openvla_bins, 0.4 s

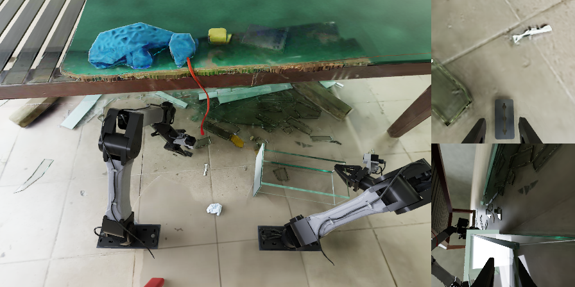R 474 96 852, -63 -45 63, 39 52 76, 22. L -132 32 987, 52 61 60, -42 79 -44, 38. Camera 898, 0 -49 -87

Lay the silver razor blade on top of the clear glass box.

128 128 129 128 127 128 31 128 128 128 128 128 127 65
